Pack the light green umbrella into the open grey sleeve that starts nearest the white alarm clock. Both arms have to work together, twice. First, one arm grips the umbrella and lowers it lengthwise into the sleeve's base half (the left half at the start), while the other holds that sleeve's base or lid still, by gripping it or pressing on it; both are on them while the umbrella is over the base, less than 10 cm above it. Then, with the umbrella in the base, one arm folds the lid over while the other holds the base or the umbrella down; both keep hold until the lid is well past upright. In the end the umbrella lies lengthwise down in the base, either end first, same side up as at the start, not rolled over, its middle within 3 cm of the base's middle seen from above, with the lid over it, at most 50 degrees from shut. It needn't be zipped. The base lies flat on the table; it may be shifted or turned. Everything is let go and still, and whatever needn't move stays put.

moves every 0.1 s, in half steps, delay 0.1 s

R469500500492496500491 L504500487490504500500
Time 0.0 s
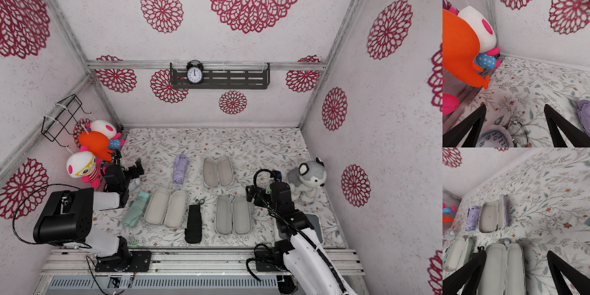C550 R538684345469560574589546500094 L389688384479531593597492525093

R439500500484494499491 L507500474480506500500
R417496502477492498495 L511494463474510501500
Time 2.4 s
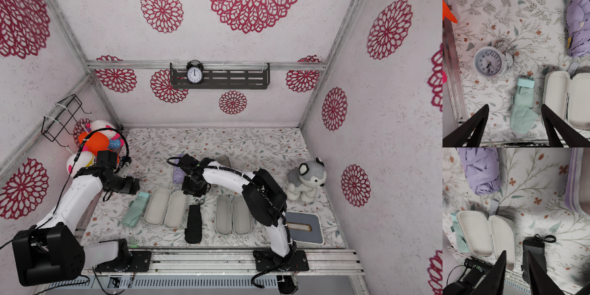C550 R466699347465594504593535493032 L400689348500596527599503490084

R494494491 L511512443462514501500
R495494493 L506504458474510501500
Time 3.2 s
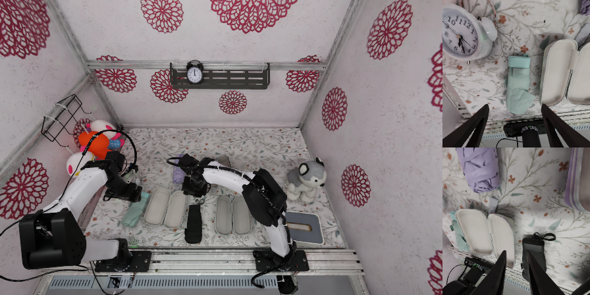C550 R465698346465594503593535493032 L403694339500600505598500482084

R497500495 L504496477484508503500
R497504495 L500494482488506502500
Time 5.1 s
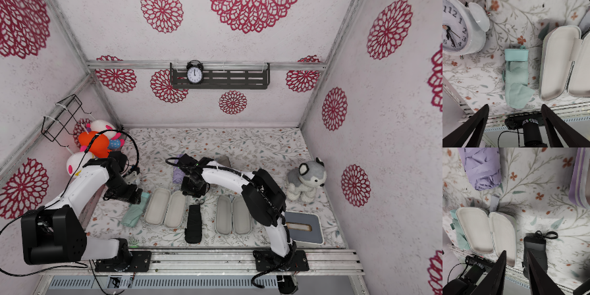C550 R465698346466594502594535493032 L403693337500600498598500479082

R477562496 L503582493
R485554497 L504566497
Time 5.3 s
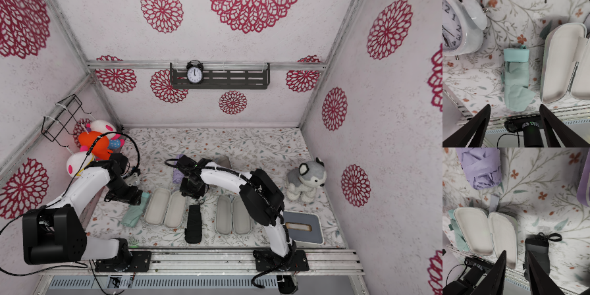C550 R462702345465594502594535493032 L403699335500600496598499479079

R492544500 L502554508
R493530504 L500546512506502501500
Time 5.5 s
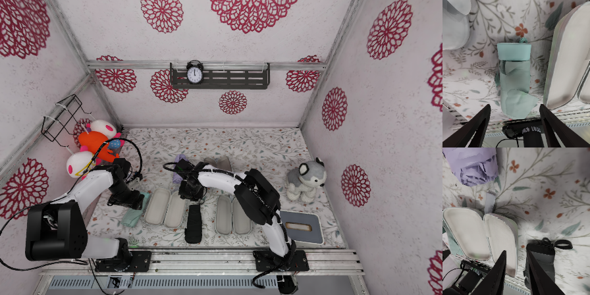C550 R461706344466594501594534493032 L403703335500600496598499478079

R493526505 L501550506
R496528503 L500546502
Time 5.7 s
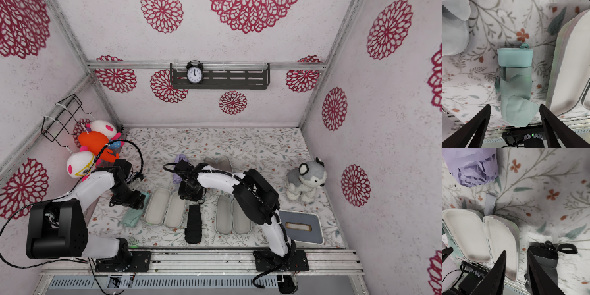C550 R460707345465594502593535493032 L403707335500600497598500478079

R500526500 L500538502
R502524500 L500532502
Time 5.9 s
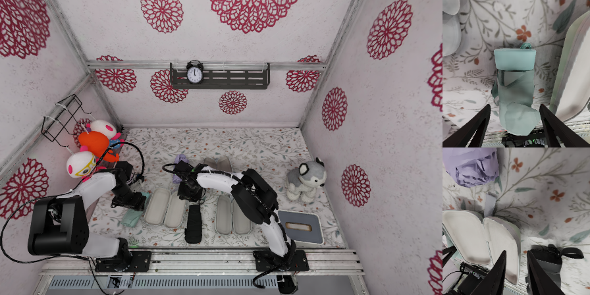C550 R460708345465594501593535493032 L403709336500600497598500478079

R504522499 L502530500
R504524499 L502530498
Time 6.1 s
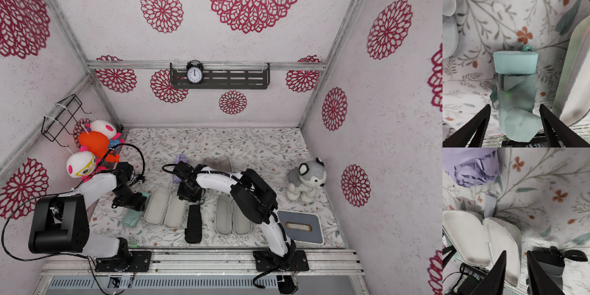C550 R459708345464593502593536493032 L403711336500600498598500478079

R506524499 L501530496
R506524499 L501528496
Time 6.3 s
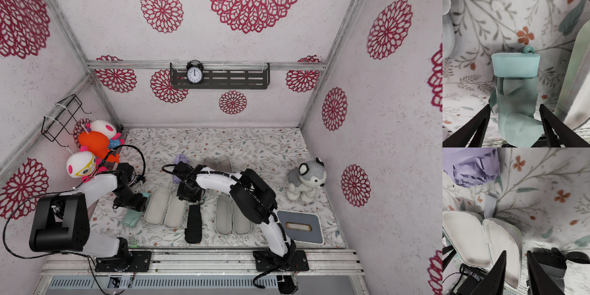C550 R459709345464593502593536493032 L403712336500600498598500478079

R506522499 L501522494
R508518498 L501516496
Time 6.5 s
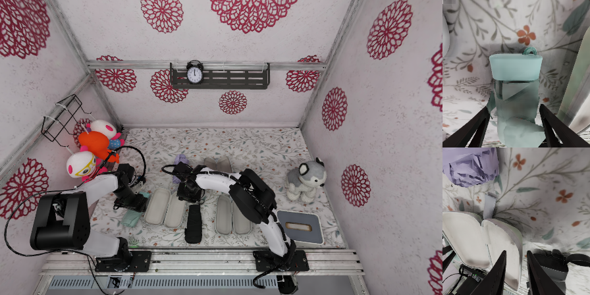C550 R458710345464593502593536493032 L403714336500600498597500478079

R508518500 L503512493
R510516500 L502512491
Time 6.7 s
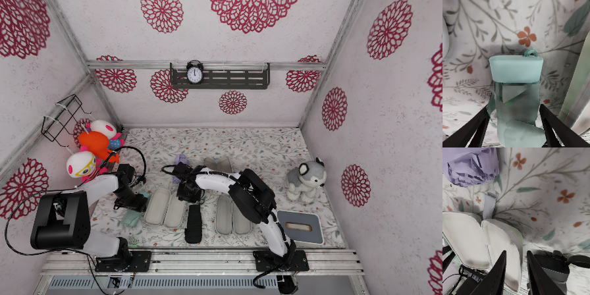C550 R458710345464593502593536493032 L403714337500600499597500478079

R510516498 L502512489
R510514498 L502512489
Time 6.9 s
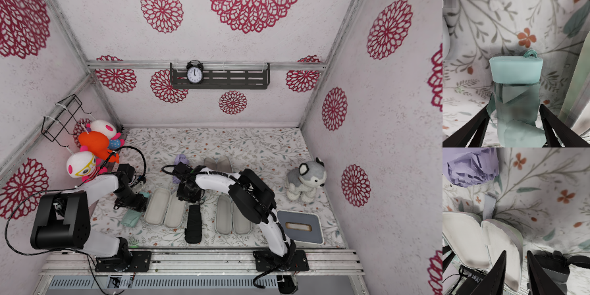C550 R458710345464593502593536493032 L403714337499600499597500478079

R510516498 L502512489
R510516498 L502510487
R510516498 L502510487
R510514498 L502510487
R510514498 L502510489
R508512498 L502510489
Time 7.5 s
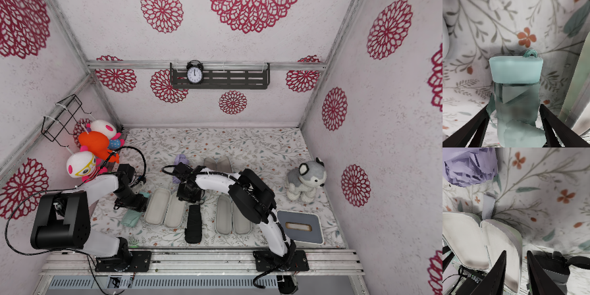C550 R459711345464593501593536493032 L403714337499600499597500478079

R506510501 L502508491
R506510499 L501508494
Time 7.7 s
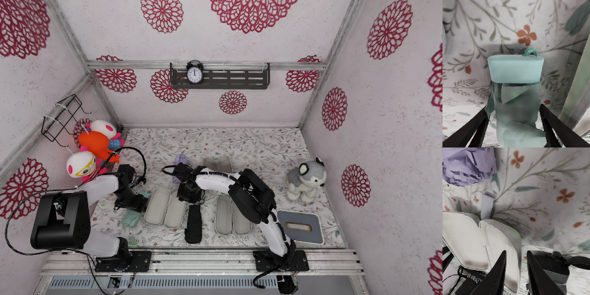C550 R459711345464593502593536493032 L403714336500600498597500478079

R506510499 L501508494
R506510499 L501506494
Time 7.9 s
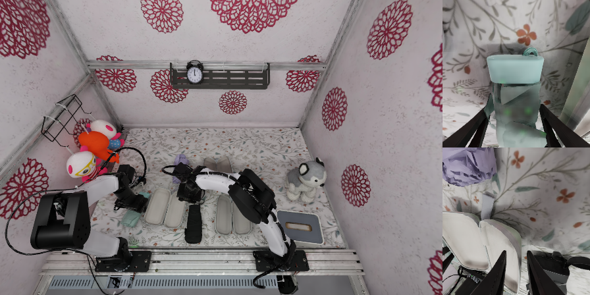C550 R459711345464593502593536493032 L403715336500600498597500478079

R506510499 L501504496
R506510499 L501504496
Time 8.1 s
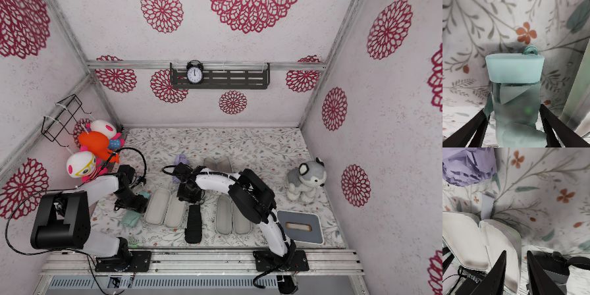C550 R459711345464593502593536493032 L403715336500600498597500477079

R506510499 L501504496
R506510499 L501504496
R506510499 L501502496
R506508499 L500502498
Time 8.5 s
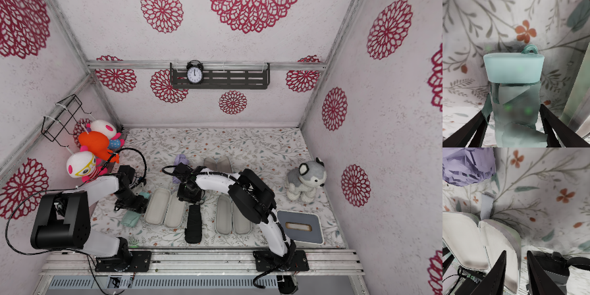C550 R459711345465594501593535493032 L403715335500600498597500477079

R504504501
hold
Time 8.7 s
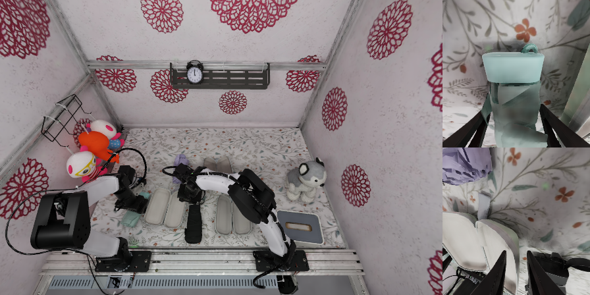C550 R459712345465594501593535493032 L403715335500600498597500477079

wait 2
R500500502500498500494 L500500500500500500494
R500500502500498500494 L500498500500500500494
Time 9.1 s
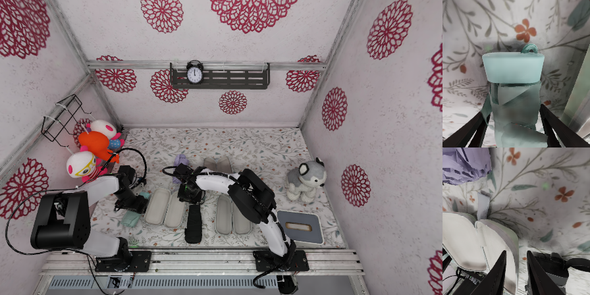C550 R459712345465594501593535493029 L403715335500600498597500477076

R500500502500498500489 L500498500500500500489
R500500502500498500489 L500498500500500500489
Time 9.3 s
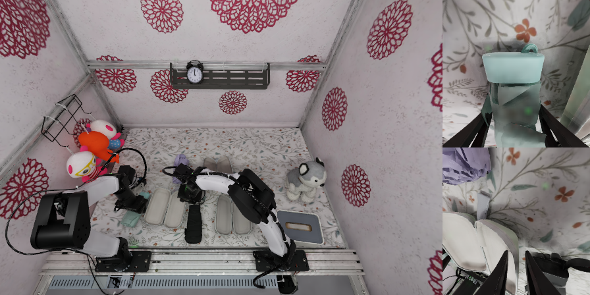C550 R459712345465594501593535493023 L403715335500600498597500477070

R500498502500498500489 L500498500500500500489
R500498502500498500491 L500498500500500500489
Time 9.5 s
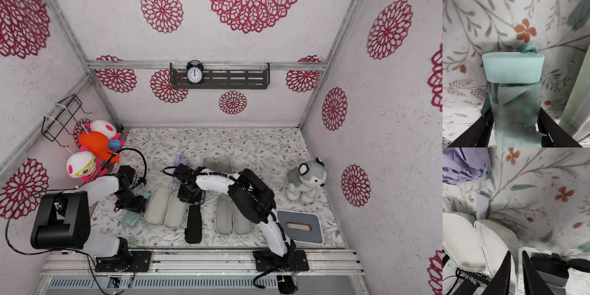C550 R459712345465594501593535493014 L403715335500600498597500477061

R500498502500498500492 L500468500500500500489
R500498502500498500495 L502438502500498500489
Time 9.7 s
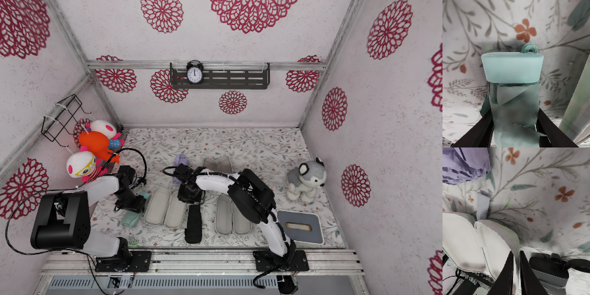C550 R459712345465594501593535493009 L403715335500600498597500477056

R502498502500500500495 L502412502502498500489
R502498502500500500495 L522402510504494501489
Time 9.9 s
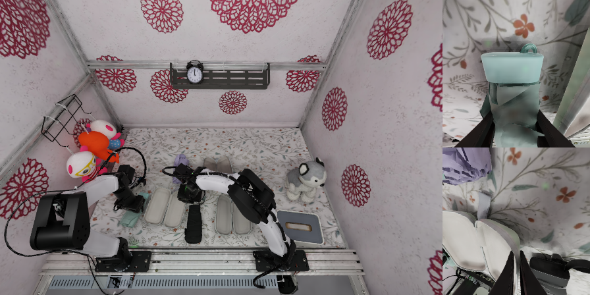C550 R459712345465593501593535493008 L404710335500600497597500477053

R504500501500500500495 L542408506502490500489
R504500499500500498504 L538440497498490498494
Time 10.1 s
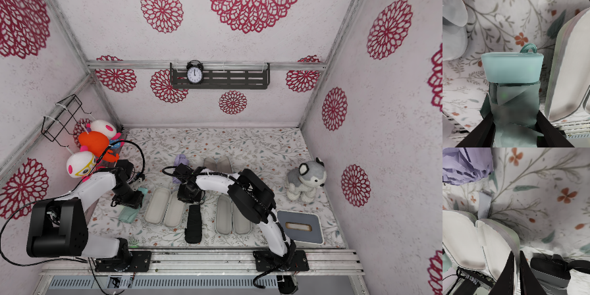C550 R459712345464593501593536494008 L406703337498600499597501476053

R506500499 L550462494498482498494
R506500499 L564474495500478498494
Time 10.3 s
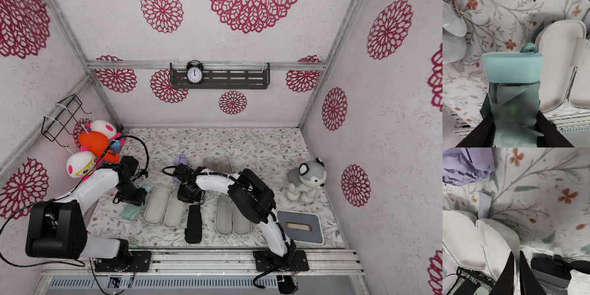C550 R459712345464593501593536494008 L409701337498600497597501478053

R506500499 L572476504502478498504
R506500499 L568484513504476497500
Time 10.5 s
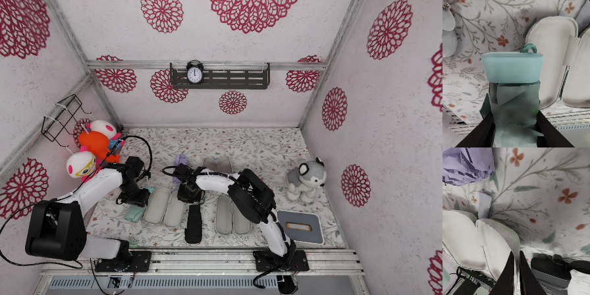C550 R459712345464593501593536494008 L416700335498600497597502478053

R506500499 L556496515504476497500
R506500499 L549504513502478498500
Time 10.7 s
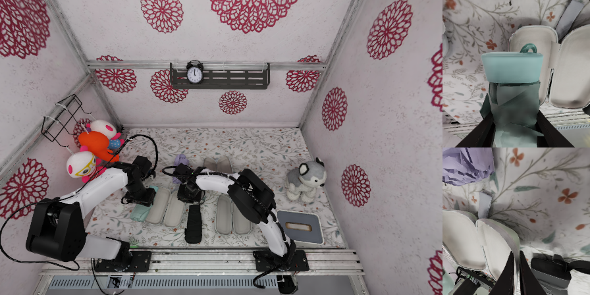C550 R459712345464593501593536494008 L420700336498600496598501482053

R506500499 L542502516504482497500
R506500499 L530504517505484497500
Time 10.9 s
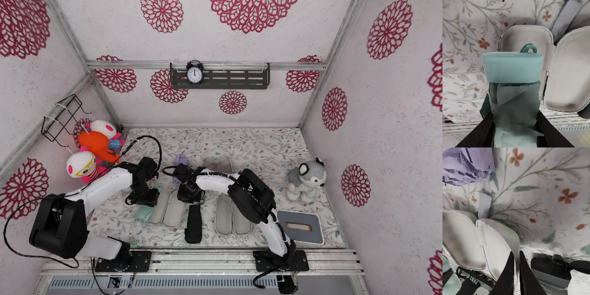C550 R459712345464593501593536494008 L423702335497600495599502484053

R506500499 L520506518507488496500
R506500499 L514510518507490496500
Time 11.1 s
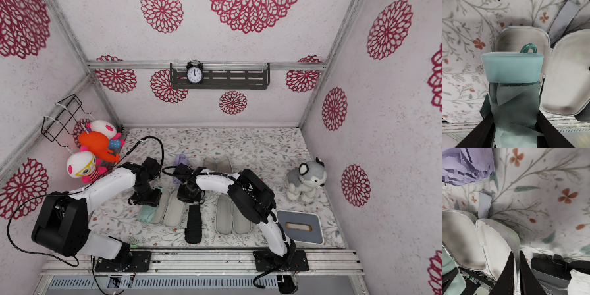C550 R459712345464593501593536494008 L425702336497600496599502487053

R504500499 L511514512505492497500
L509518506502494498500
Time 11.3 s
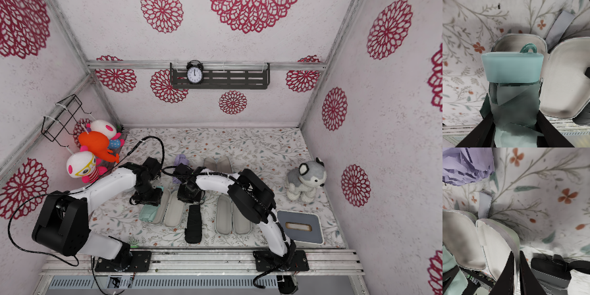C550 R459712345464593501593536494008 L425703337498600498599502488053

L509518504
L511514506
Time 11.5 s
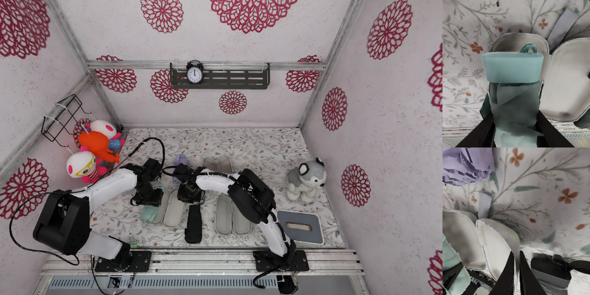C550 R459712345464593501593536494008 L425705337498600497599502488053

L509508504
L507504505
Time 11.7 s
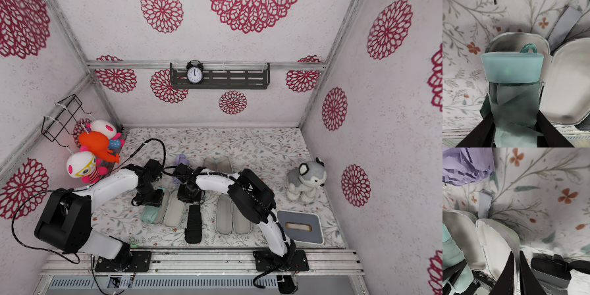C550 R459712345464593501593536494008 L426706337498600498599502488053

L505500503
L505500503
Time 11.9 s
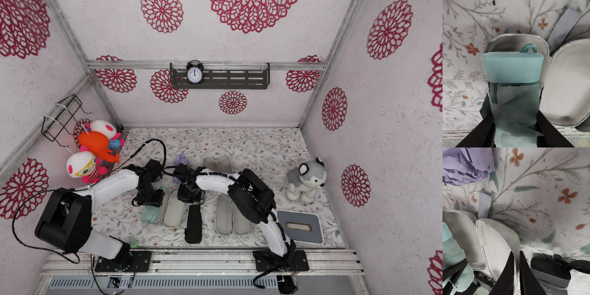C550 R459712345464593501593536494008 L426706337498600498599502488053

L504500501
hold
